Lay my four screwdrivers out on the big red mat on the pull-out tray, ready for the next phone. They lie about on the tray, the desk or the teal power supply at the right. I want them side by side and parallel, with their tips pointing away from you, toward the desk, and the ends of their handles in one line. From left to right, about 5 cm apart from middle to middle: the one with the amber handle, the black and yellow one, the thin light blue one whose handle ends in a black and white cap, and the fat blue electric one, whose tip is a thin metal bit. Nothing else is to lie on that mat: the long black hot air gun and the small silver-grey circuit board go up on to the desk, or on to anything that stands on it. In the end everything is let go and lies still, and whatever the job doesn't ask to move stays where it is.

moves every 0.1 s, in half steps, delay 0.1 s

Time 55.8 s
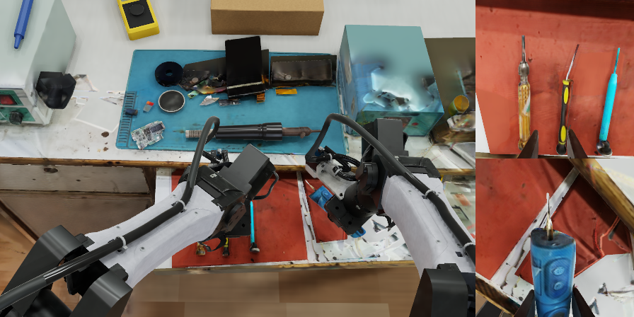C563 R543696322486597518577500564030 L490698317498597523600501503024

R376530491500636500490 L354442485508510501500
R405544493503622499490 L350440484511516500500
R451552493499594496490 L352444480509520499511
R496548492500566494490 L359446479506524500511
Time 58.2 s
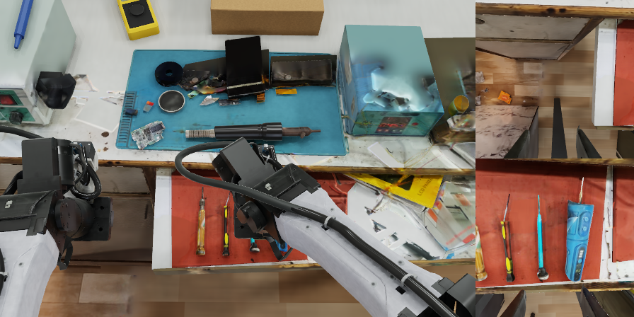C563 R510686313503597525600496503046 L440680312500594533600500499040

R457460495516508508500
R478468503510508508500
R488468509508506507500
R488470509506502506500
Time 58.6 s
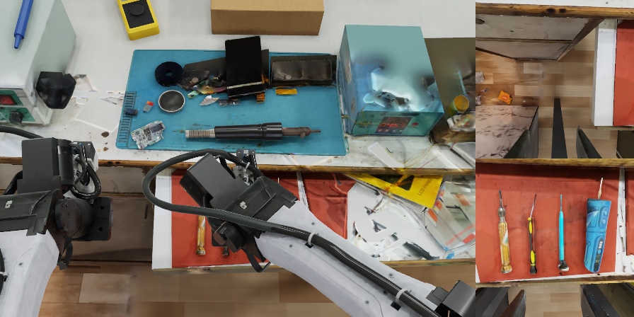C563 R504683310504595530600496500046 L440680312500594533600500499040

R487470508506500506500
R485470507505498508500
R487476506506498506500
R492484504
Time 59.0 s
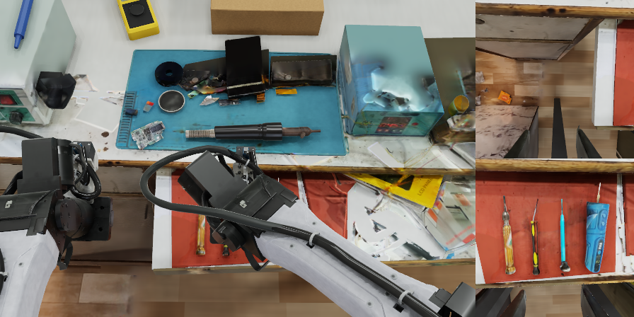C563 R503680311502594533600498499046 L440680312500594533600500499040

R496492501
hold
hold
hold
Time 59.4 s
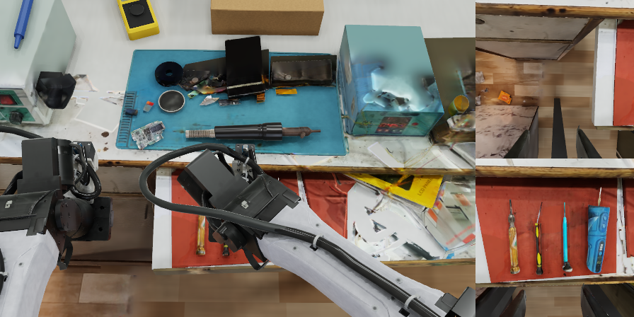C563 R502680312501594534600499500046 L440680312500594533600500499040

hold
hold
hold
hold
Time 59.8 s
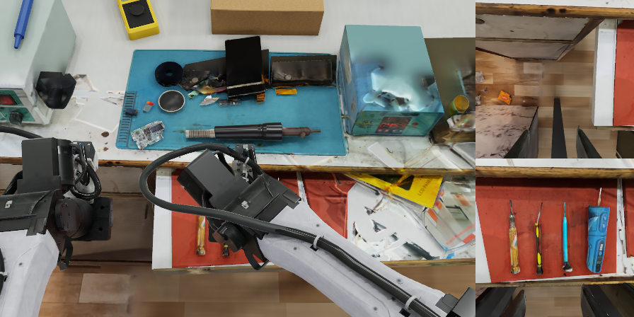C563 R502679312501594534600499500046 L440680312500594533600500499040

hold
hold
hold
hold
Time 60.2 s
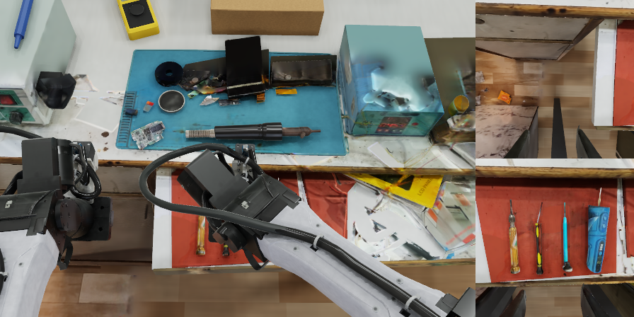C563 R502679312501594534600499500046 L440680312500594533600500499040

hold
hold
hold
hold
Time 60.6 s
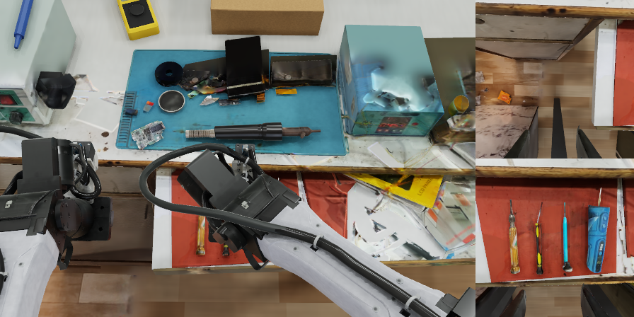C563 R502679312501594534600499500046 L440680312500594533600500499040

done
